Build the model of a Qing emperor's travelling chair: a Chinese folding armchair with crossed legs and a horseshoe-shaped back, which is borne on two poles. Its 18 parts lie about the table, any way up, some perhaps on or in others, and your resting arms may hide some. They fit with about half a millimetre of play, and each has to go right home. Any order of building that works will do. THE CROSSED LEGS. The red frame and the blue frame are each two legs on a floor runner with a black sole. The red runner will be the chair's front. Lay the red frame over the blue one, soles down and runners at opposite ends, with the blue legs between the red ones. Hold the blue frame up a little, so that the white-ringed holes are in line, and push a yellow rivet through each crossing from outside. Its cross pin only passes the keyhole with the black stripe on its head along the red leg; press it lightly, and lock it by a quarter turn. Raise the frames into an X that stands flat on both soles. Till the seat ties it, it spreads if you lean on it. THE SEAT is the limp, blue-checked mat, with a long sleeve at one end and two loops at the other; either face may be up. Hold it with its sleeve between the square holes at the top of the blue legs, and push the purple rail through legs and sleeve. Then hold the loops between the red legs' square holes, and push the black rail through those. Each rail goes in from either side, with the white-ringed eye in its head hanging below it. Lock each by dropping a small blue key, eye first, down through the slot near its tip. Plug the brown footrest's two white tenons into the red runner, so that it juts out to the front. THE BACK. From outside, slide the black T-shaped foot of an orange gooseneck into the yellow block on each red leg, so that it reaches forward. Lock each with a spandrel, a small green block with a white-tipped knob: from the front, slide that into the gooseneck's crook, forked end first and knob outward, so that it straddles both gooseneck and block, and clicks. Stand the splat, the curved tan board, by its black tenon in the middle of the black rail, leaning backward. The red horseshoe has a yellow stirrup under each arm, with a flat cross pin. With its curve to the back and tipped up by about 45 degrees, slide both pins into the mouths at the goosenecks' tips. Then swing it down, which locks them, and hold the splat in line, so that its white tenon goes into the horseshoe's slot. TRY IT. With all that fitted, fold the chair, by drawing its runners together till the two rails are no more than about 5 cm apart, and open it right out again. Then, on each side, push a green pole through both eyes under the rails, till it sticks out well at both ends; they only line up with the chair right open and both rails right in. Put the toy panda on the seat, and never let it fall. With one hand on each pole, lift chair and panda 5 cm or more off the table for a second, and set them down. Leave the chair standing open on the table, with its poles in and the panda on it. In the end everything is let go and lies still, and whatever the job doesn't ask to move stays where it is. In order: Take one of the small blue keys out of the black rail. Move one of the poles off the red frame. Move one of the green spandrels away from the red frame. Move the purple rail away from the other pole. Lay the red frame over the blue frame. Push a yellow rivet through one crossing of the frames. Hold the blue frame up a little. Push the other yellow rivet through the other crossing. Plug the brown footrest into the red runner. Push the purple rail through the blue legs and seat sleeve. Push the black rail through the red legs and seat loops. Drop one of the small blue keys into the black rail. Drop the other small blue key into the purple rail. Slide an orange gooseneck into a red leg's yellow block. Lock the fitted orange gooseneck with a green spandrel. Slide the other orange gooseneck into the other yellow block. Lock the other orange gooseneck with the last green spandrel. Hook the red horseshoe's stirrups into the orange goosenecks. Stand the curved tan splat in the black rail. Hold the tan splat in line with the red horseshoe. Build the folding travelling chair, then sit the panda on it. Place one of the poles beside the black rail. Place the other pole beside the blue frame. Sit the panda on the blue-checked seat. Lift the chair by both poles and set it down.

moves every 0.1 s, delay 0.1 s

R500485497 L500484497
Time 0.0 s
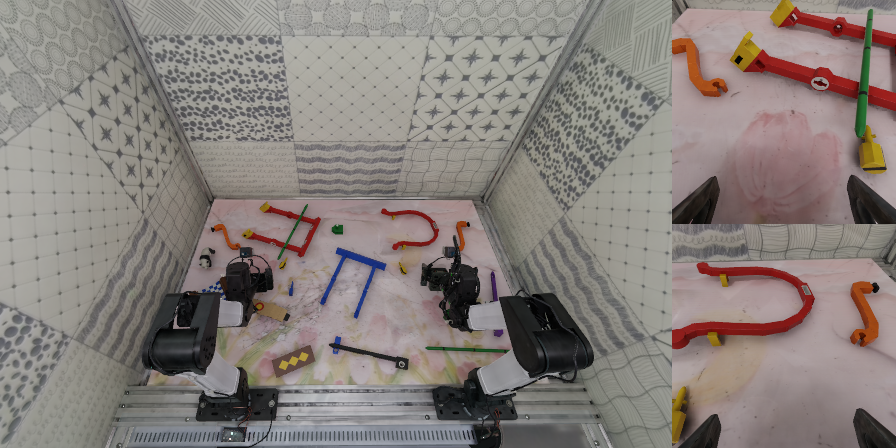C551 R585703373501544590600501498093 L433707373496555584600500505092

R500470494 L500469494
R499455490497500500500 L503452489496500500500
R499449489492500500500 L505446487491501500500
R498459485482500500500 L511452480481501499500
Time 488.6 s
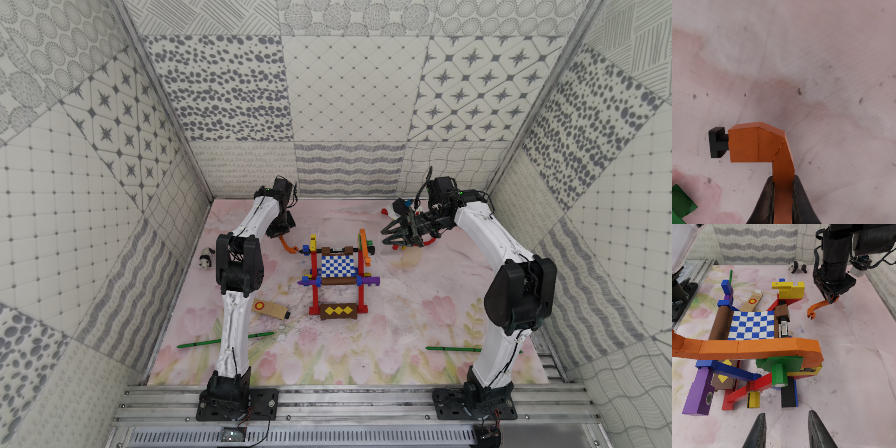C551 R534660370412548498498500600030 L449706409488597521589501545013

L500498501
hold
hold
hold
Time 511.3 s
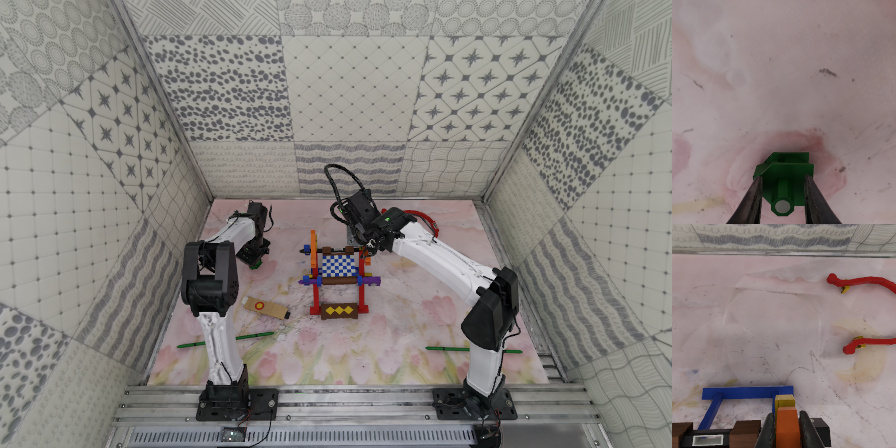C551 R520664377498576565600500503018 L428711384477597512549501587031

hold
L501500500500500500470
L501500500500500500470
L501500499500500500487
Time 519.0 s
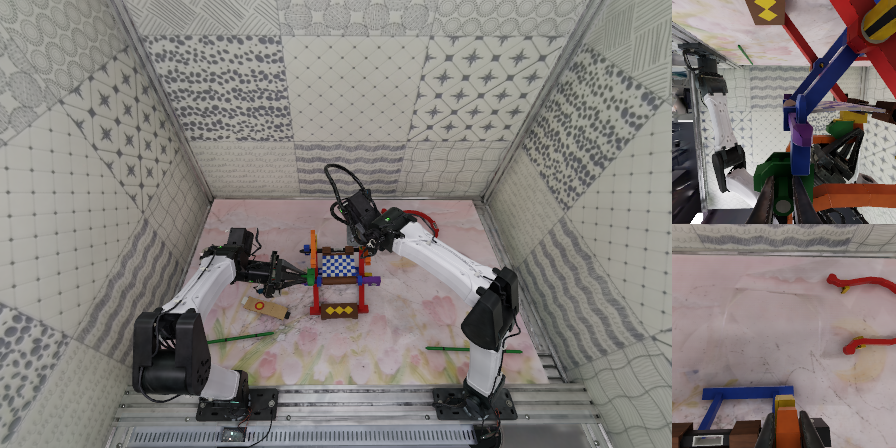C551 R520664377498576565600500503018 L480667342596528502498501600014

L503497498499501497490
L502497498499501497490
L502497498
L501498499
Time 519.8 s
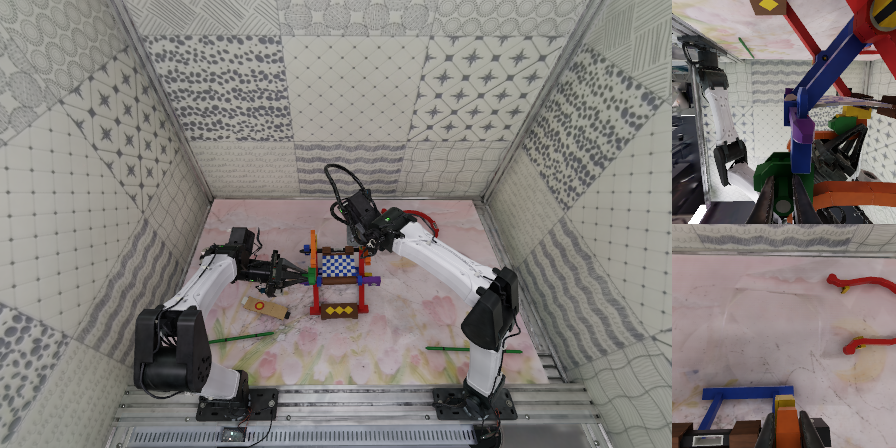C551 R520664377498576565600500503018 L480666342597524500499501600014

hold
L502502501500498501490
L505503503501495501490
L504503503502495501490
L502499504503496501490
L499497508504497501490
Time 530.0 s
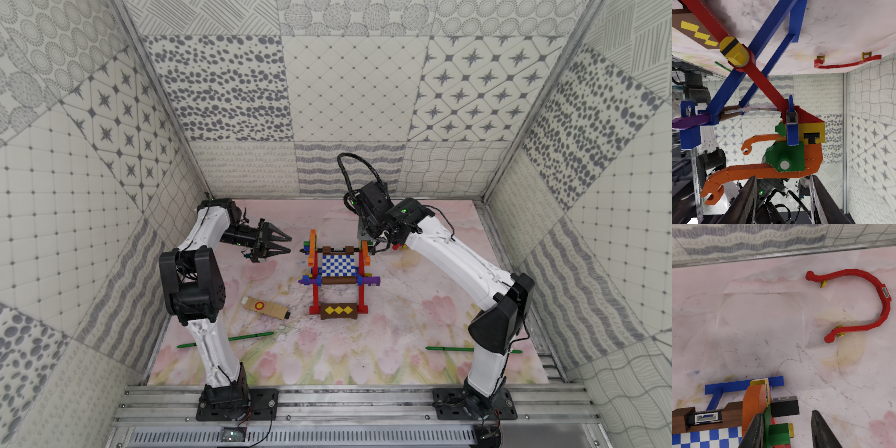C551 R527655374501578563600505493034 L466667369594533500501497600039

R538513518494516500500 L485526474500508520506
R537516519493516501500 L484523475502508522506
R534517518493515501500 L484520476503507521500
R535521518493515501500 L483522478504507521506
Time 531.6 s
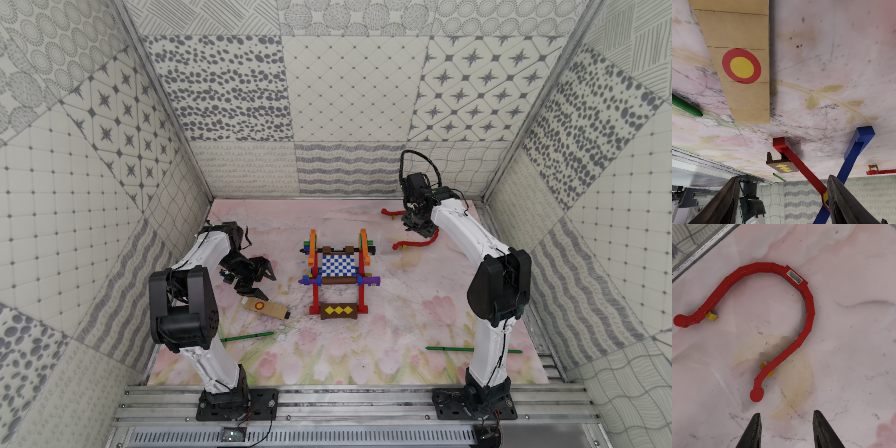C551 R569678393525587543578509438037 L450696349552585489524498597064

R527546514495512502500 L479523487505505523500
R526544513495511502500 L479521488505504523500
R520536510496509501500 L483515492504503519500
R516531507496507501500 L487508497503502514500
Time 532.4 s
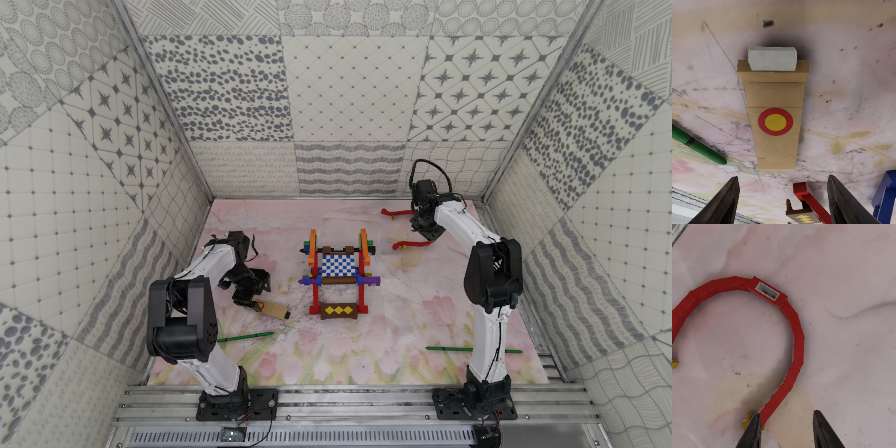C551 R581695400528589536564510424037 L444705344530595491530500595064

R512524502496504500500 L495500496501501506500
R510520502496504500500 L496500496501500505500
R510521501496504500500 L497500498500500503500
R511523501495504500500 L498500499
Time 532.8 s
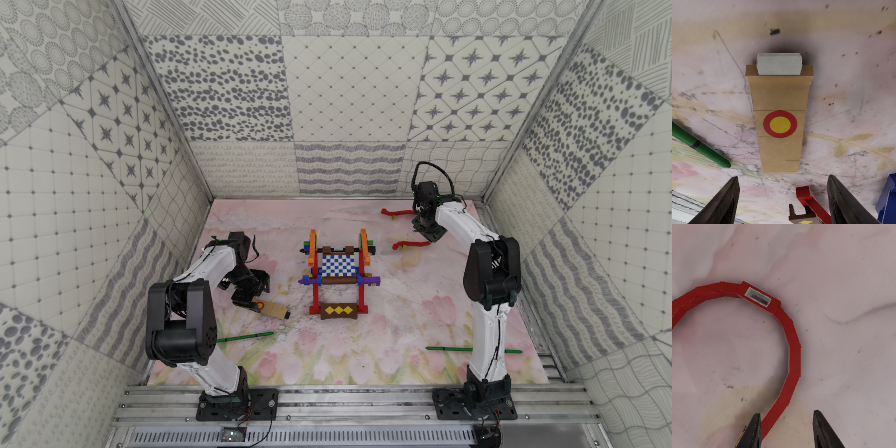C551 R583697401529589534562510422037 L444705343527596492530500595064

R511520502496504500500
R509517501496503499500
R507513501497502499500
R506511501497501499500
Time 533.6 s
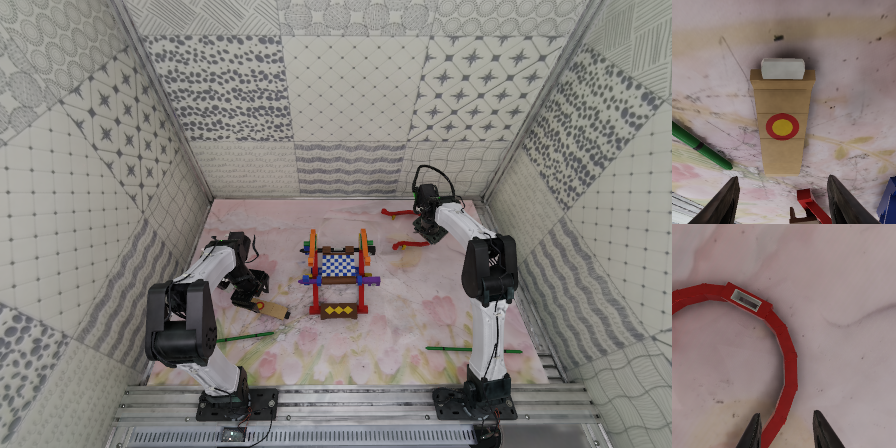C551 R585702402529590531559508420037 L443705343525596492530500595064

R502503498
R501500498
hold
hold
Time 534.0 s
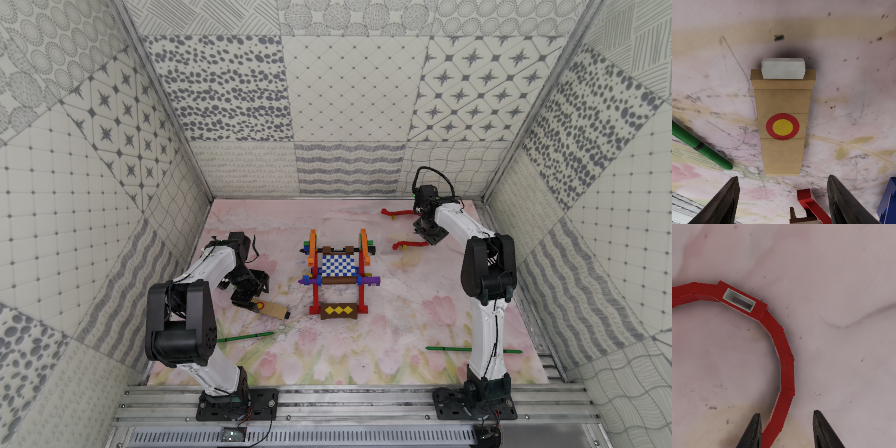C551 R585704402530591529559507419037 L443705343525596492530500595064

hold
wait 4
R504507503 L503510499
R507514505 L505516498
R508519507 L506521498
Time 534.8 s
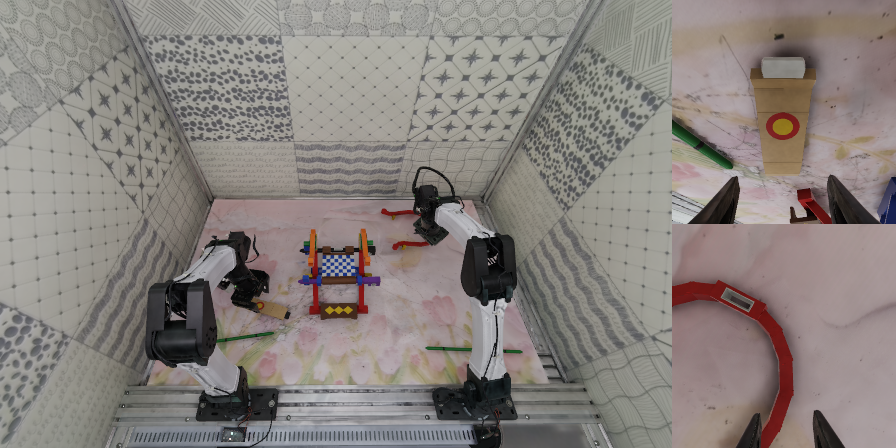C551 R586704402530591529558507419037 L443705343525596491531501595064

R508522506 L505522498
R505520504 L504517500
R503517502499499500491 L503514502502499500492
R502515502499498500491 L503513501502500500492
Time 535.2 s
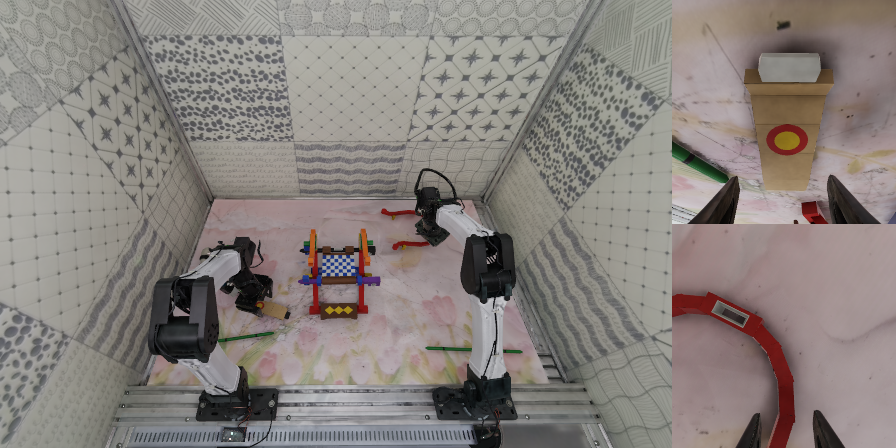C551 R588708404530591529557507418035 L445710342525596490531502595062

R502516502499498500494 L502514500501500500495
R502517501 L503514499
R502518501 L502514500
R502517500 L502512500
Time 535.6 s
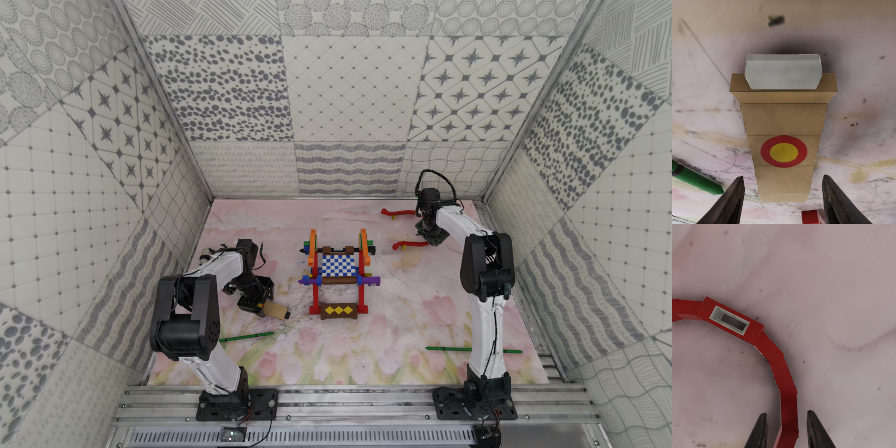C551 R589709405530590530558508419028 L446713342525596490532502595056

R501514499 L501509500
R500511498 L501506499
R499510498 L500505499
R499509498 L500505498
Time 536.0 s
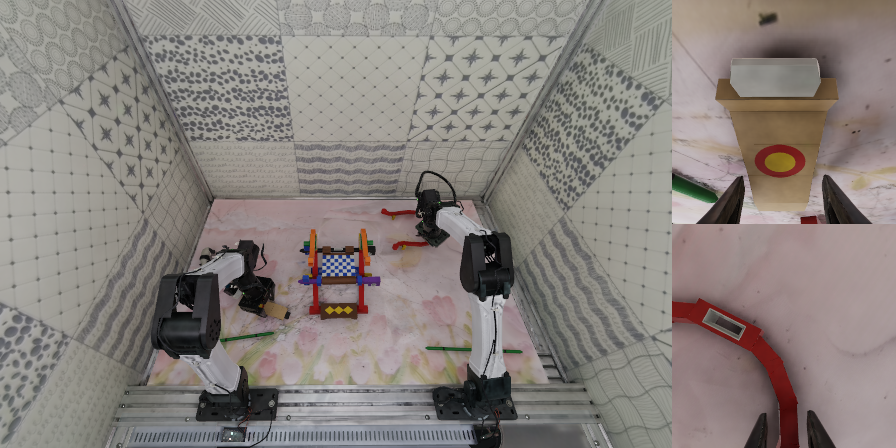C551 R590711406531590530558508419028 L446714342525596491532501595056

R499509498 L500503498
R499509498
R499509497
R499506498
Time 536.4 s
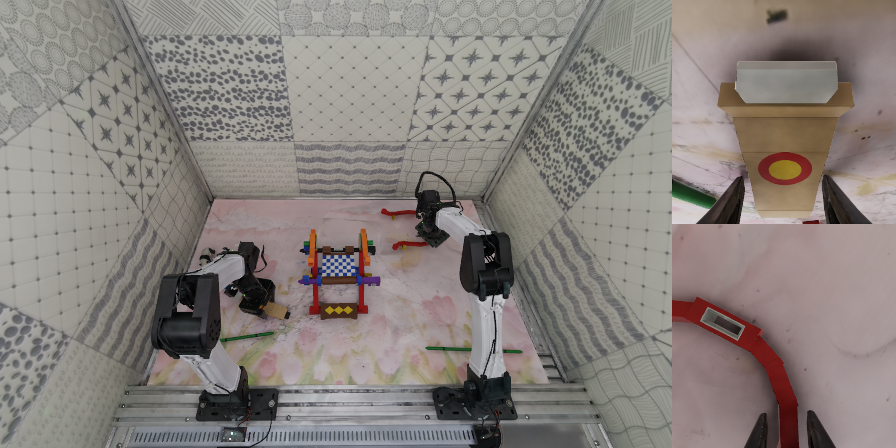C551 R590712405531590530558507419028 L446715342525596491531501595056

R499503499
hold
hold
R499499500500500500472 L500500500500500500460
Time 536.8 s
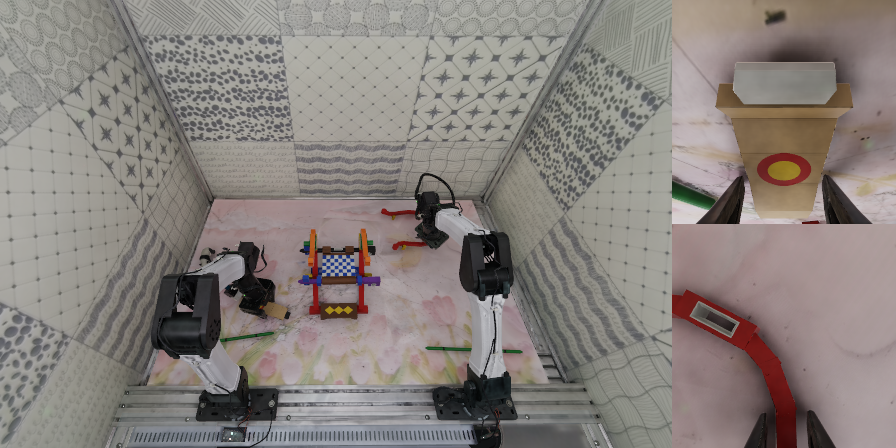C551 R590714405530591529559507419028 L446716342525596491531501595056

R499499500500501500472 L500500500500500500460
R500499499500501500486 L500500500500500500461
R500500499500501500486 L500499500501500500461
R500500499500500500486 L500499500501500500461
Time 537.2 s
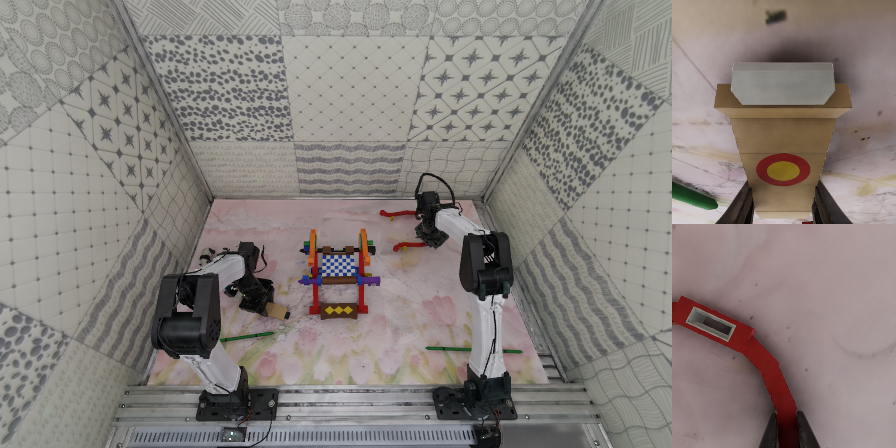C551 R590714405530591530559507419014 L446716342525596491531501595040

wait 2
R500490499 L500489500
R500480499 L500480500
R500470499 L500470500
R500460502 L500464502
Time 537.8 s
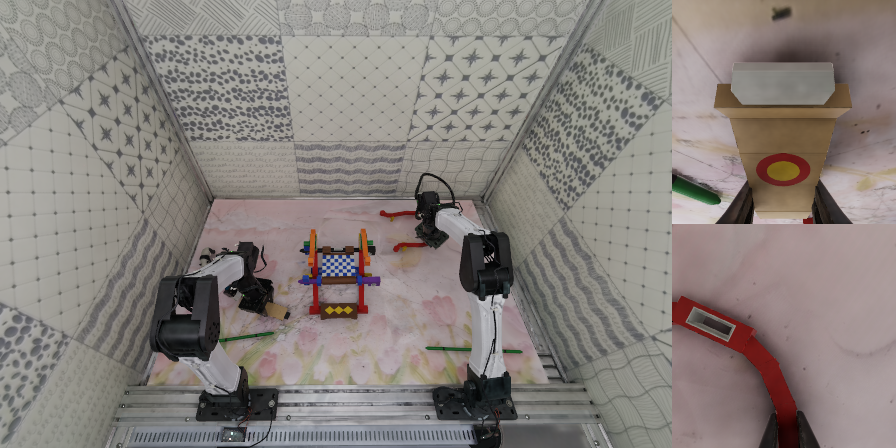C551 R590713404530591528559506419014 L446714341525596491531501595040

R499464504 L500472501
R499470505504500500490 L500483498
R499478503504500500490 L501492495497500500490
R499479504504500500490 L501494497
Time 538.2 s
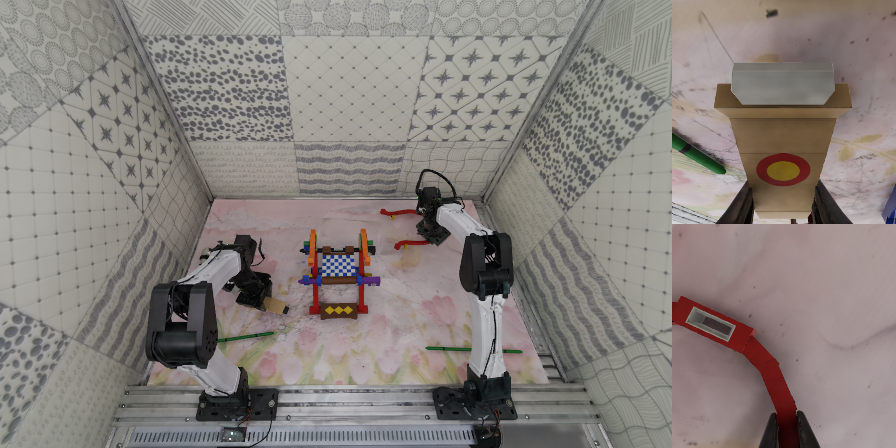C551 R590709404530592526559503419014 L446707342525597493531499595040

R499478506505500500490 L501494500
R499478507505500500490 L501494501
R500479508506500500490 L500495502
R500481507505500500490 L500497501
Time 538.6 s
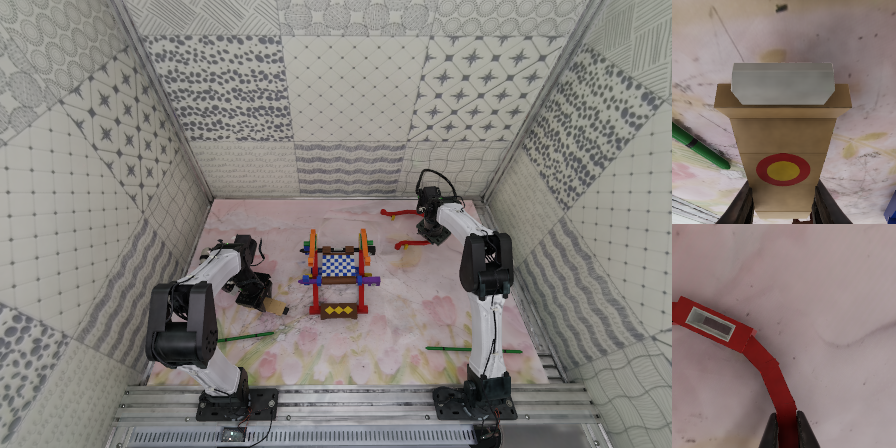C551 R590708404530592525559503419014 L446706342525596491531501595040

R500487504504500500490
R500494503
hold
R501503500
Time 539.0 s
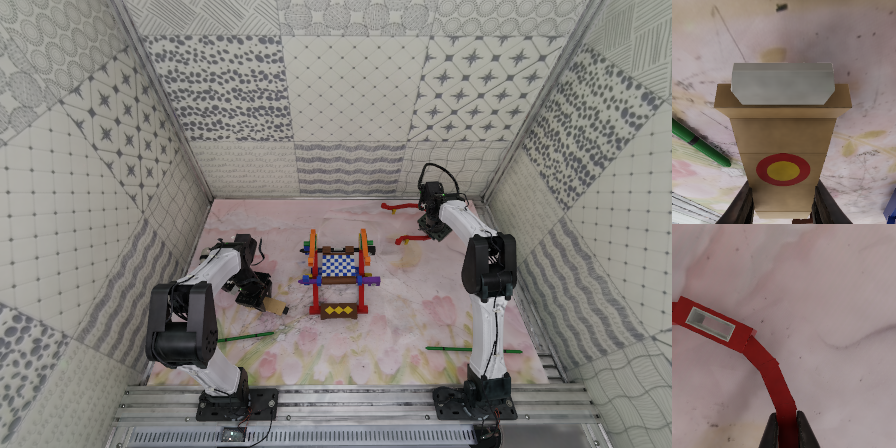C551 R590703405530591529559507419014 L446706341525596491531501595040

R501504500
R501504500
R501504500
R501504499
R500504499
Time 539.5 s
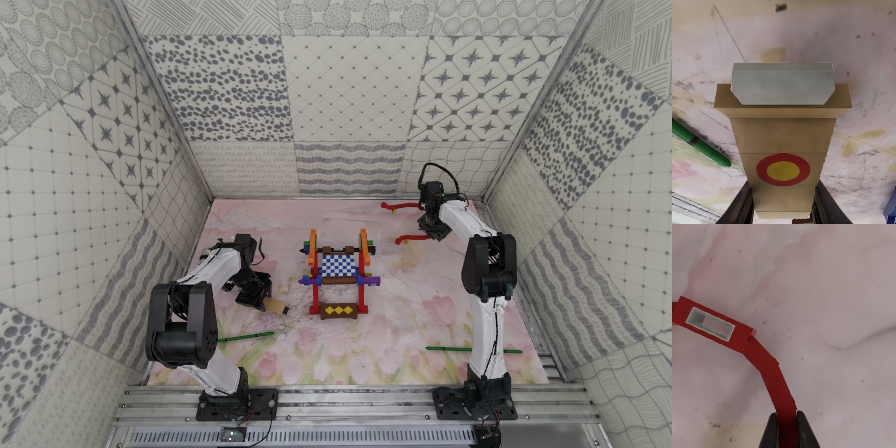C551 R590703405530591530559508419014 L446706342525596491531501595040

R500504498
R501504498
R501504498
R500504498
R500503499
R500502499
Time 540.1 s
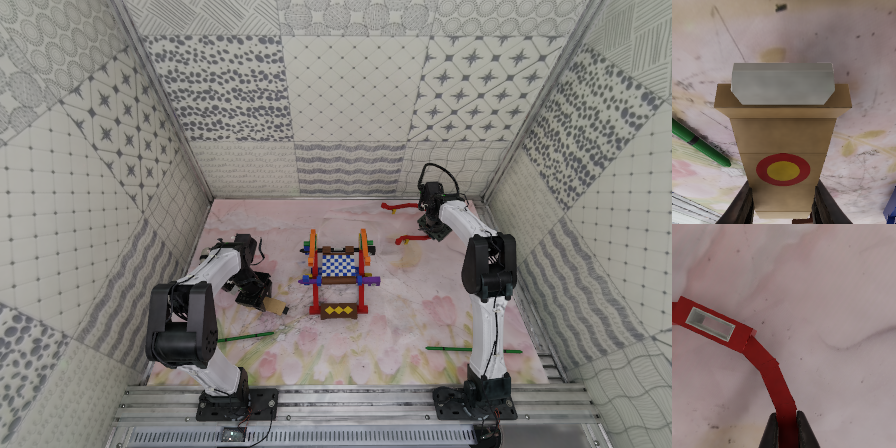C551 R590703405530591530559507419014 L446706342525596491531501595040

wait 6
L502478503508502501490
L505455505516504502490
L506436506522505503490
L506430505523505504490
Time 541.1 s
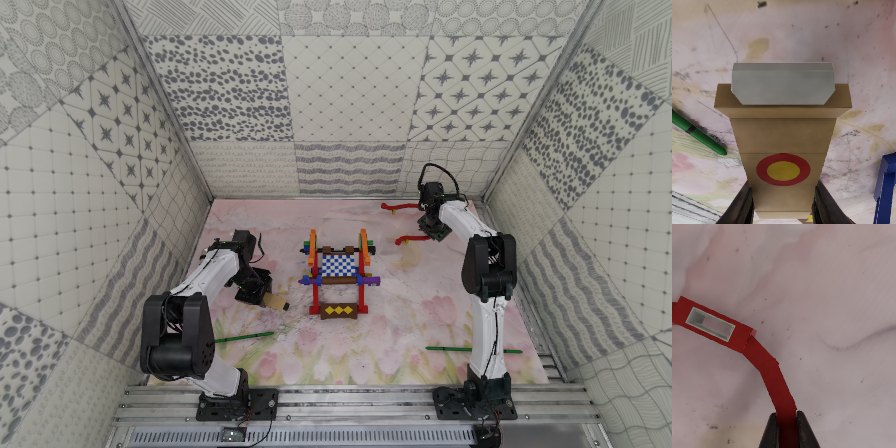C551 R590703405530591530559507419014 L448697343525597502533490594040

L504435501520505504490
L503440500518504505490
L503440501518504505490
L503438503520503504490
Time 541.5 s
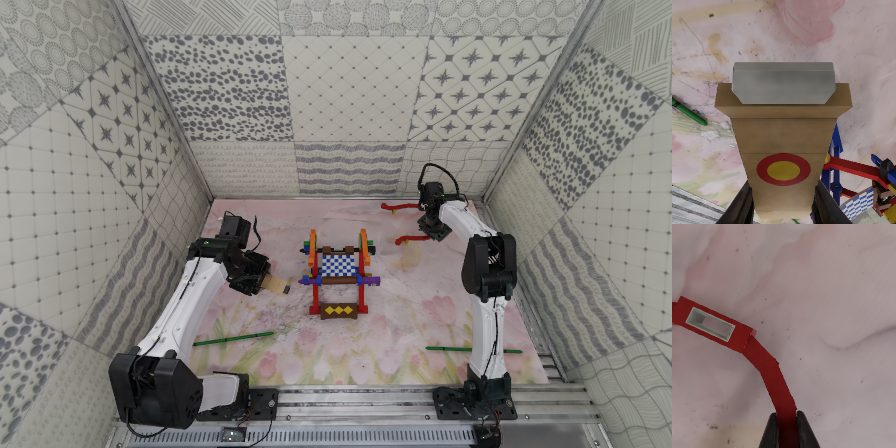C551 R590703405530591530559507419014 L450675345525594525538467586040

L503437505521503504490
L502436507522502503490
L505437510522503504490
L508437513522504505490
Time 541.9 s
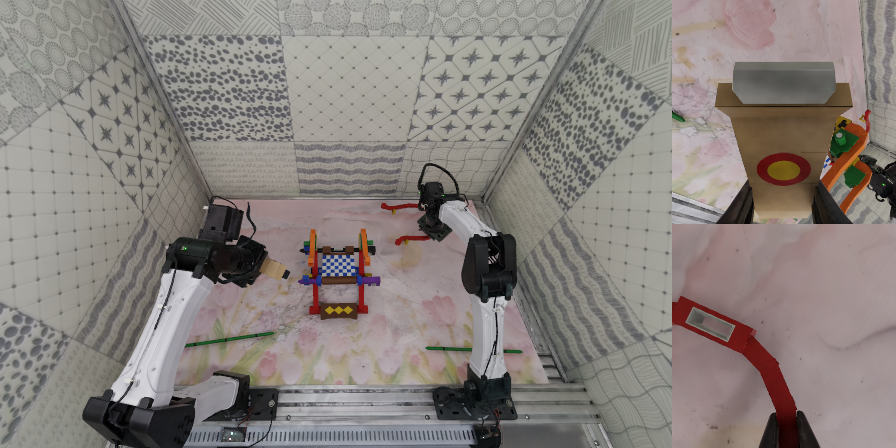C551 R590703405530591530559507419014 L453650345525584548543446572040

L515447517520506510490
L519457522517508515490
L523474527512509520490
L523485531509509524490
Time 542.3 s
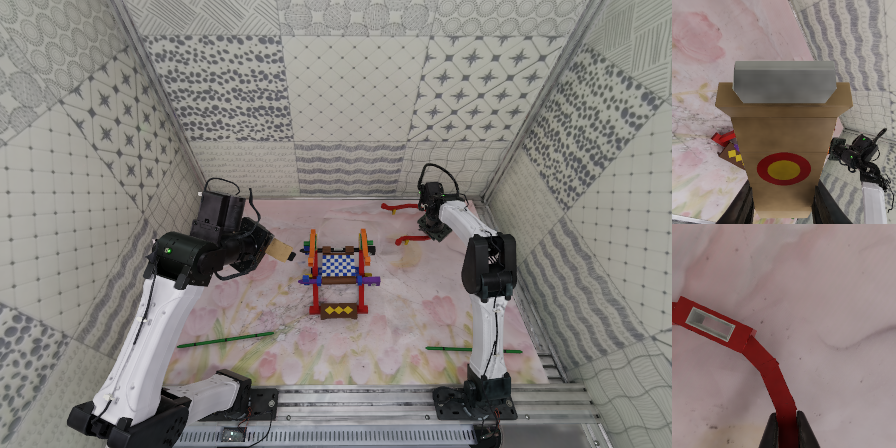C551 R590703405530591530559507419014 L461631347526574562554435554040

L523494530507508526490
L523497529506508527490
L522499528506508527490
L521500528506509527490
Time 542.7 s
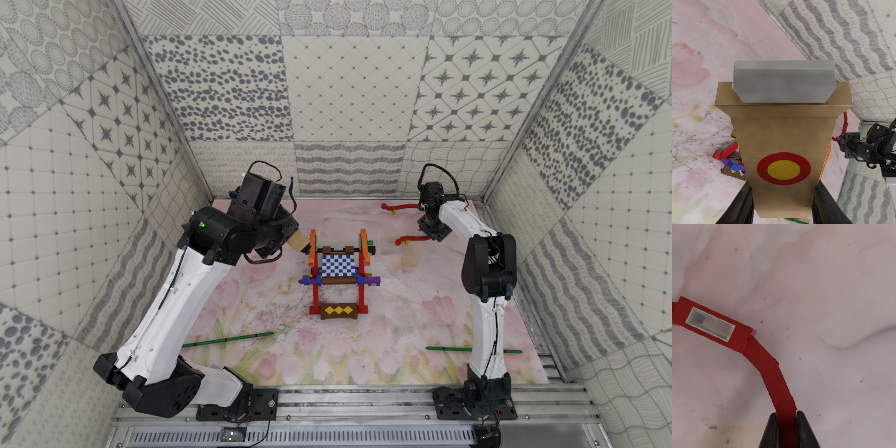C551 R590703405530591530559507419014 L471628353520575563571445544040

L520502527506509527490
L521502527506510528490
L523504527506510528490
L524506527507511528490
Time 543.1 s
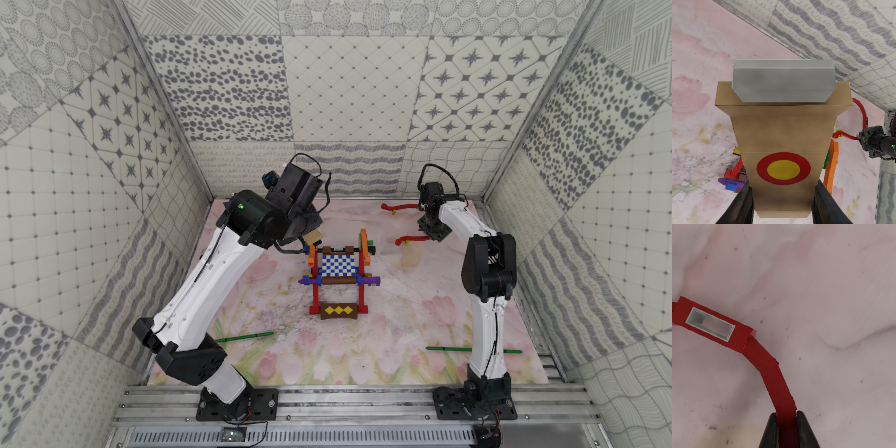C551 R590704405530591529559507419014 L480627359511576564586461532040

L525513528508511527490
L526518529510511527490
L525525530511510522490
L525532532513508518490
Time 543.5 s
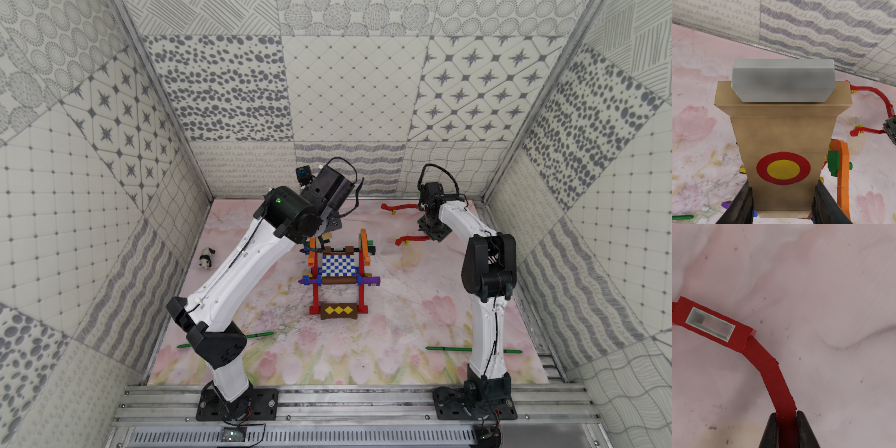C551 R590704405530591529559507419014 L490631365501574568598485515040

L524535532513507514490
L523527530515505508490
L520515528517504502490
L516508524517502500490
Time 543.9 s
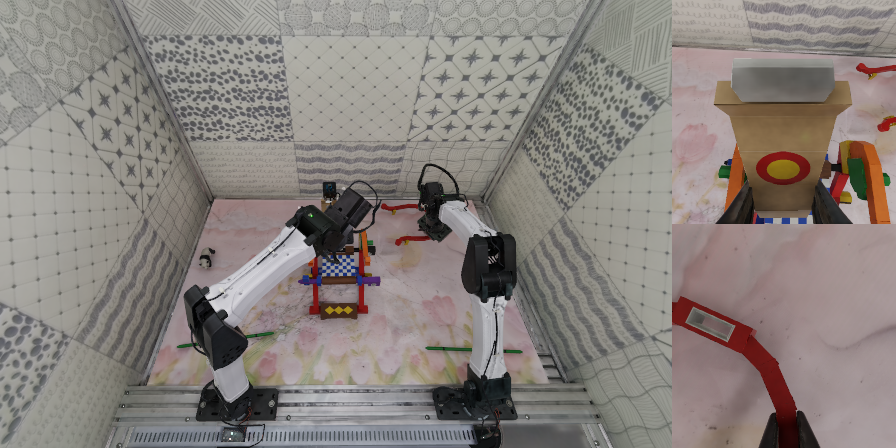C551 R590704405530591529559507419014 L497647370495571570600501505040

L513503521515501498490
L511498518514500498490
L508498515512500498490
L505499512510499499490
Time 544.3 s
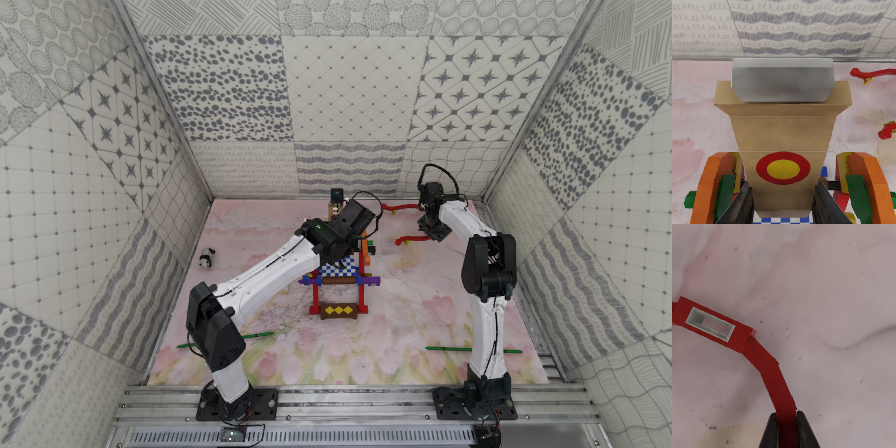C551 R590704405530591529559507419014 L500652373497566575600502502040

L503499510508499499490
L503499509508499499490
L503500509507499499490
L502501508507499499490
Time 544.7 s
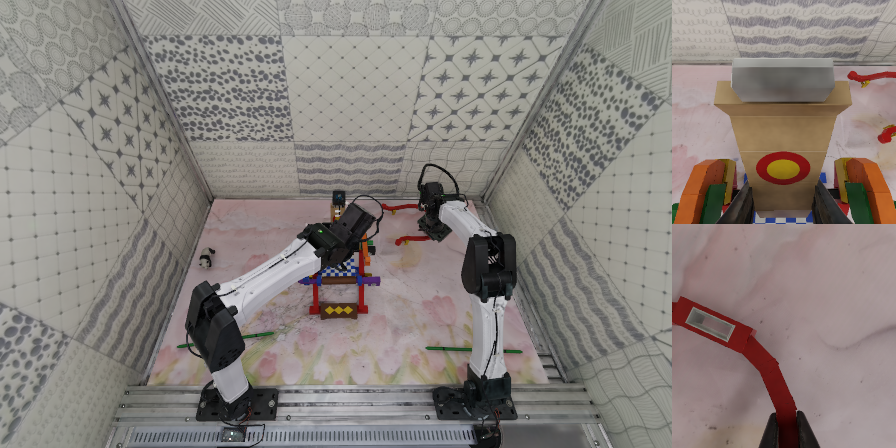C551 R590704405530591529559507419014 L502655375498564577600501501040

L502500508507499499490
L501499507506498499490
L501495506506498499490
L500493506506498499490
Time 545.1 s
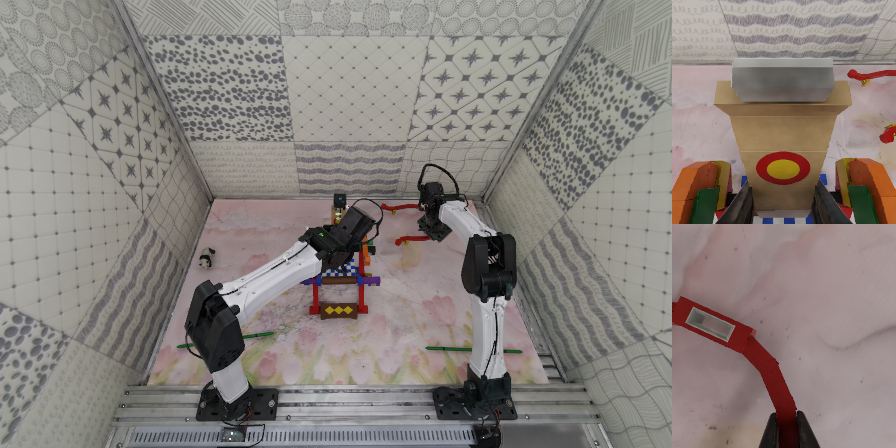C551 R590704405530591529559507419014 L502657375499563578600501500040

L500494506506498500490
L499494505505498500490
L499495505505498500490
L499496504504498500490
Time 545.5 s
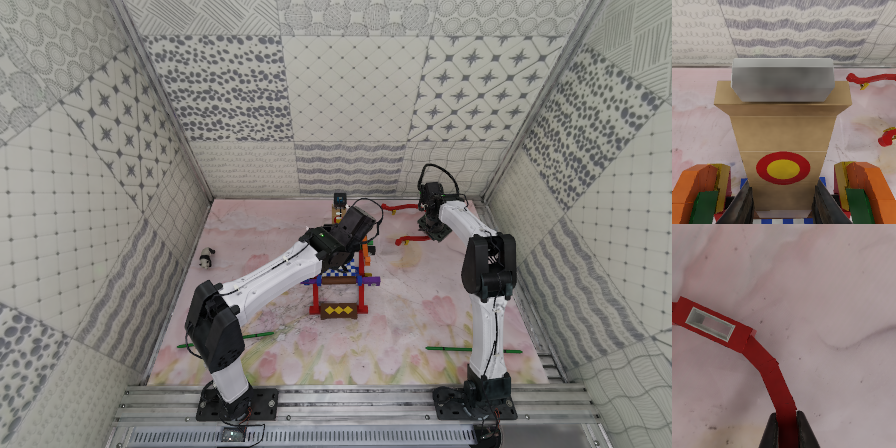C551 R590704405530591529559507419014 L503656376499561579600501501040

L499497503503499500490
L500497502
hold
hold
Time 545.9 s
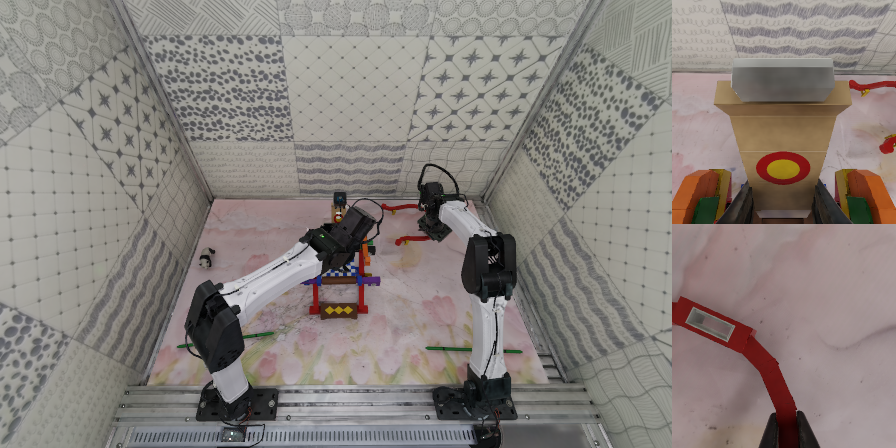C551 R590704405530591529559507419014 L502656377498559581600501502040

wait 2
L500503499
L500506499
L500506499
L501505500
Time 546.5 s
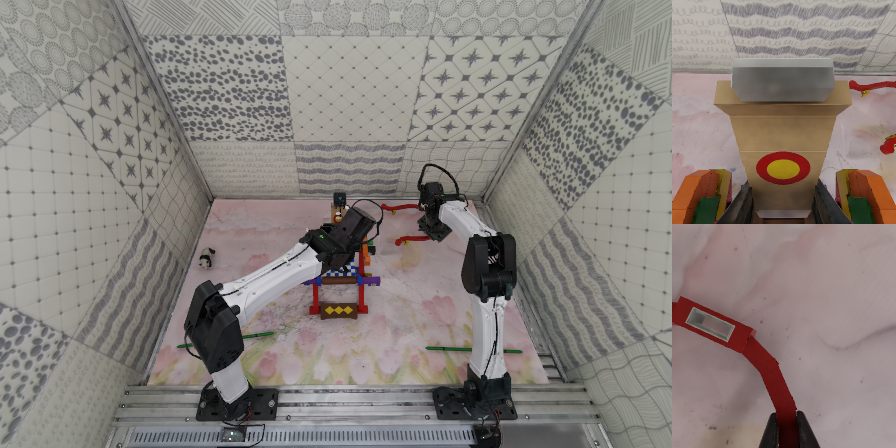C551 R590704405530591529559507419014 L502656377498558581600501502040

hold
hold
hold
hold
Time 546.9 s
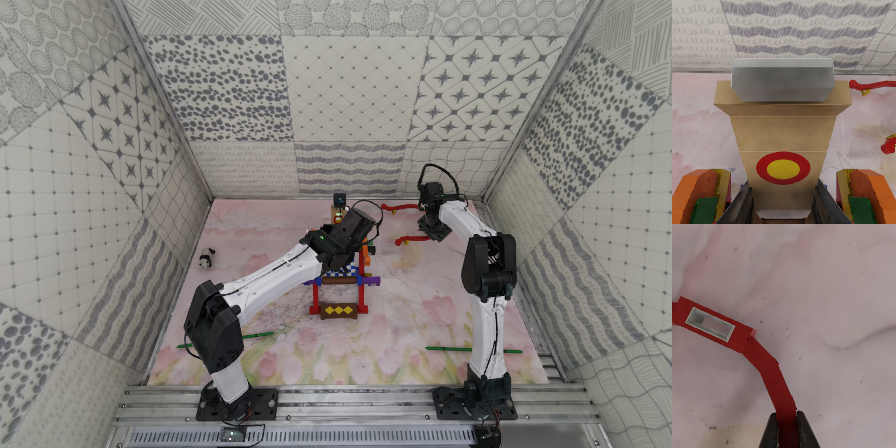C551 R590704405530591529559507419014 L502657377498558581600501502040

L501503500
L501505500
L501506500
L501506500
L501507500
L501507500
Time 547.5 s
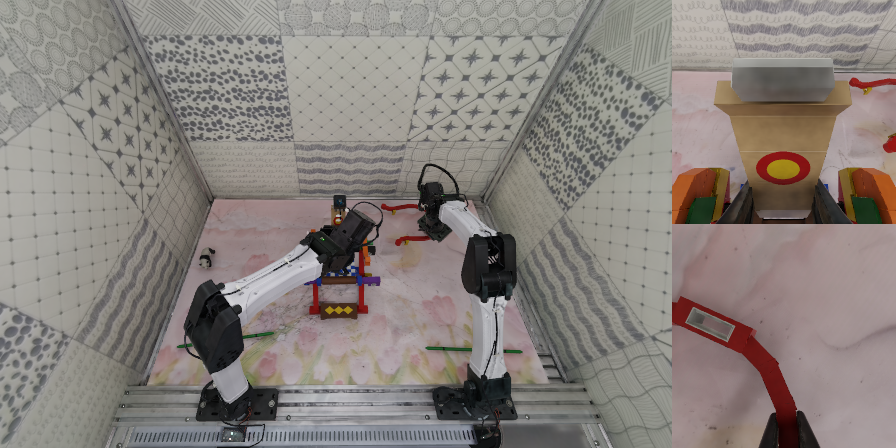C551 R590704405530591529559507419014 L502658377498558581600501502040

L501508500
L501509500
L501506501
L500503501
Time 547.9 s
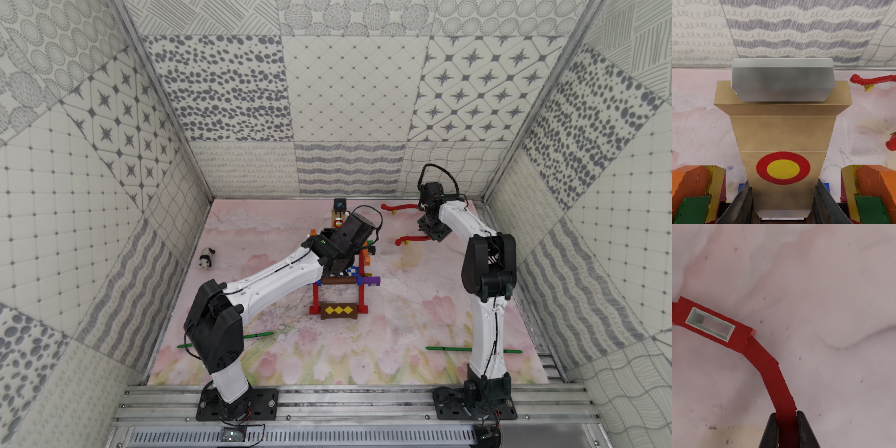C551 R590704405530591529559507419014 L502661376498559581600501502040

hold
hold
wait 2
R492489507503495499490 L500500500500500499514
R484478514507490498490 L500500500500500499511
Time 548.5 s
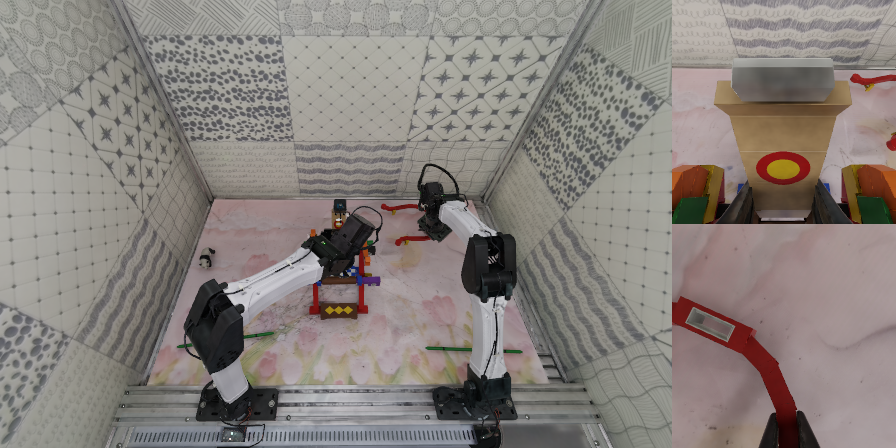C551 R590704405530591529559507419014 L502661377498558581600501502040

R483473516509489498490 L500500500500500499510
R477464519512486497490 L500495493
R473454521514484497490 L500490485
R476449520515485497490 L500488482
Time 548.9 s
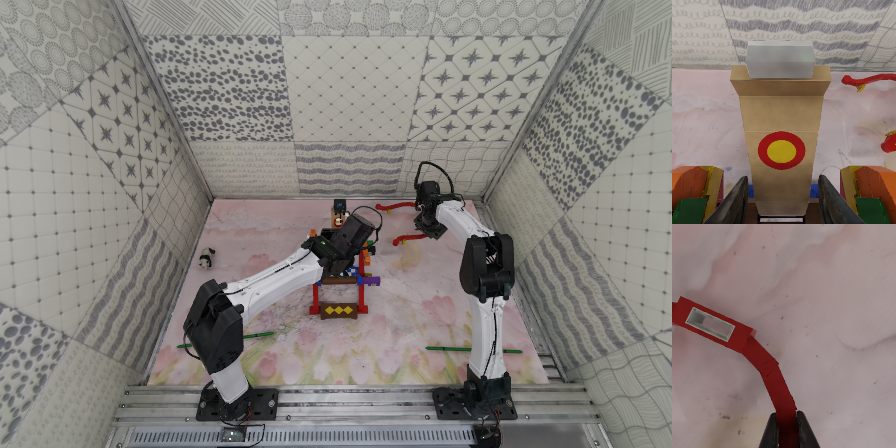C551 R586702408529589535566508425014 L503661376499558582600500502050

R475440521517485497490 L499487478
R475435521518485497490 L497487478
R476438519518486497490 L496488480499498502500
R474437517518486496490 L495494478504497501500
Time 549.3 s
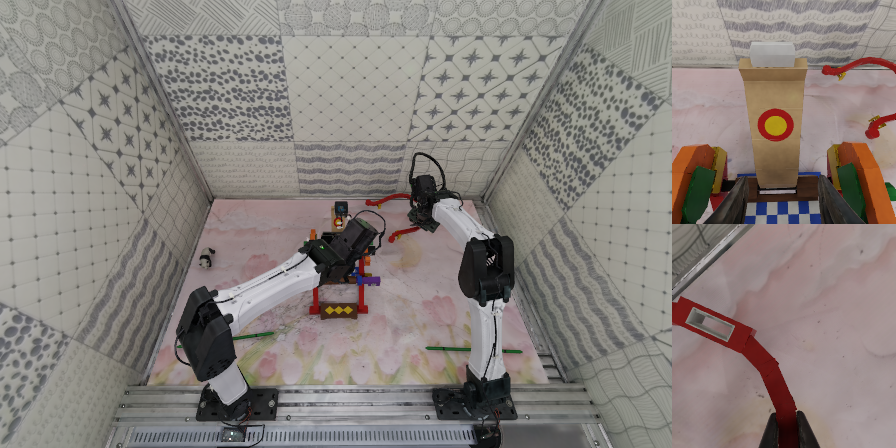C551 R579693412525585546576512437014 L504657370501558581600499500050

R474436515518485496490 L495500477509496499500
R475438514518486496490 L494505477511496499500
R474434513519486496490 L496506479514496498506
R473430511520486496490 L497503482516495497506
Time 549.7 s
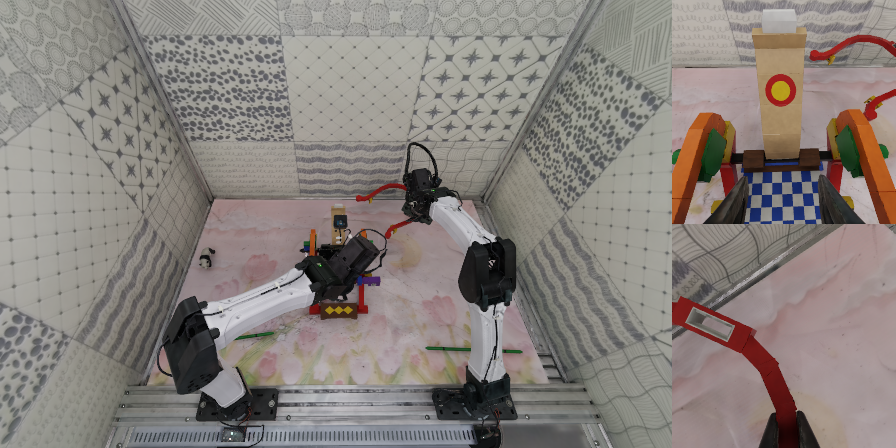C551 R573684415522580556584514447014 L503658362500554584600500499050

R473430510519487496490 L497501482517495496500
R472428506520487497490 L498499483517495495500
R471428503520488497490 L498498483517494495500
R471429499520488497490 L498498482517494495500
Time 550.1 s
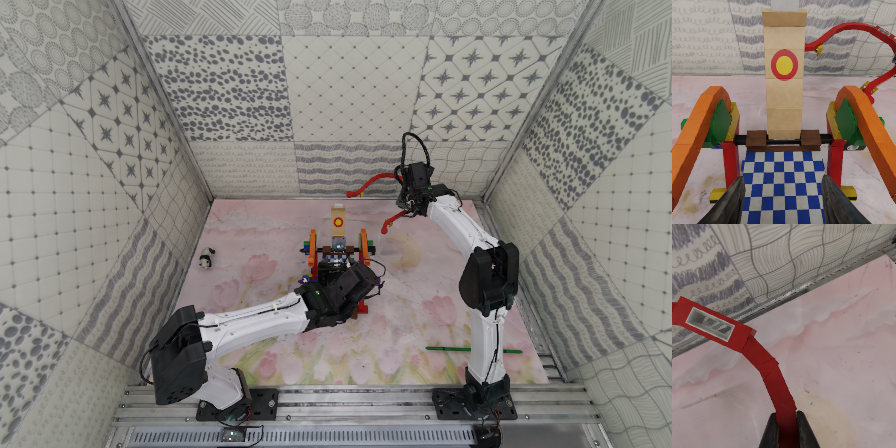C551 R564671417517571568591515462014 L502662354500541591600499500056

R469432495519488497490 L498499482518495495500
R468436491518489497490 L496500481518495495500
R468439488517490497490 L496499481517495496500
R470442484517491497490 L498494488513495496500
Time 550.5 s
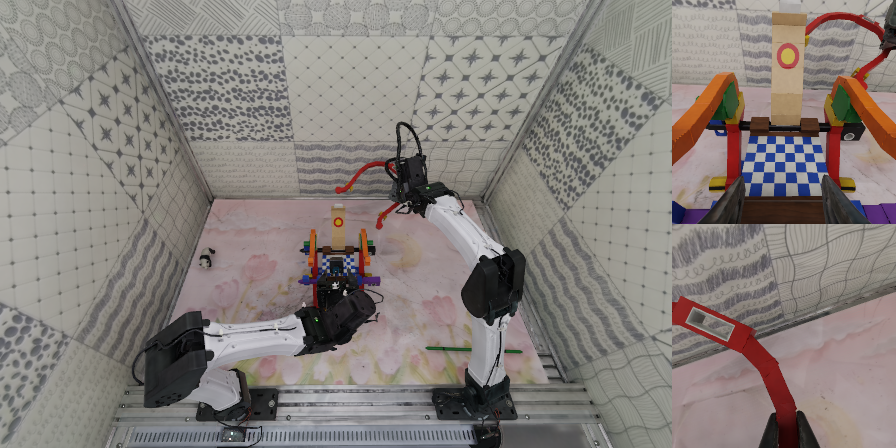C551 R555658415511561578596515474014 L501665346500526596600496501056

R471444480516491498490 L499490495509496496500
R473445478516492498490 L498491501505496497500
R474444476516492499490 L499496501502497499500
R475444475517493499490
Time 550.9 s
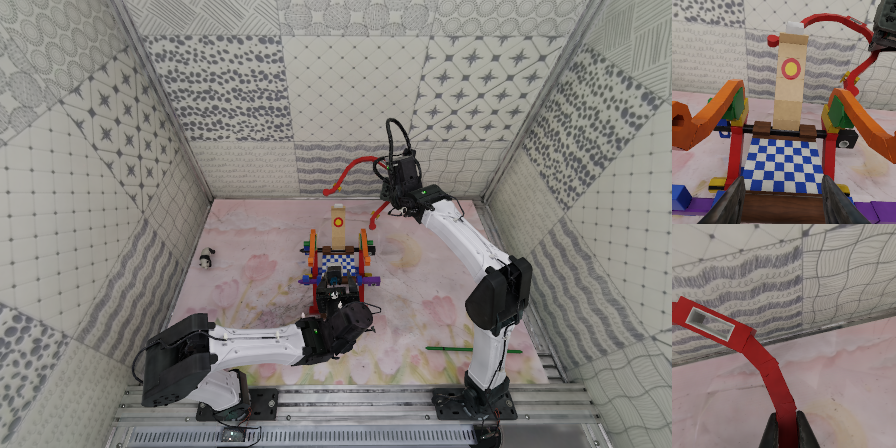C551 R546649410507554584598513484014 L501663344498518598600491503056

R476446473516493499490
R476447471516493499490
R475448469516492500490
R472450467515491500490 L502502500
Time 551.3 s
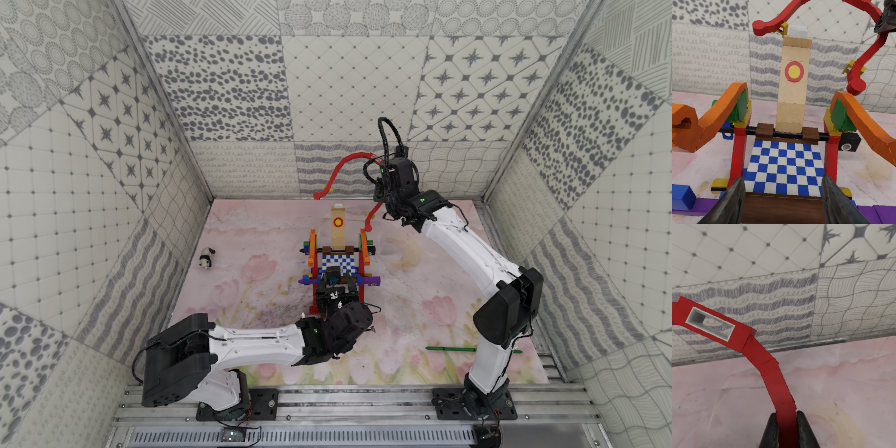C551 R538637402503544590599508493014 L500663344497517598599491505056

R475451465515491500490 L502502500
R481452465515492500490 L502501500
R484453463515493500490
R486452462515493500490
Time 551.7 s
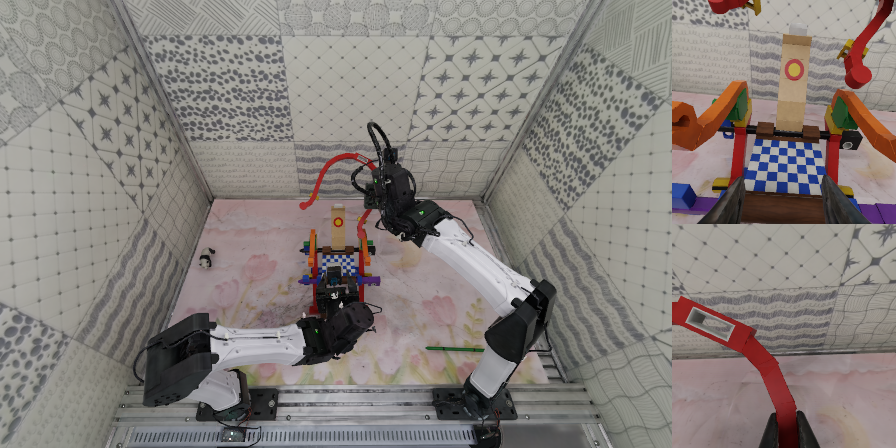C551 R529629392495537593600505504014 L501663344496517598600492505056

R487453461515493501490
R488454460515493501490
R491461457514493499490
R492467455513493498490
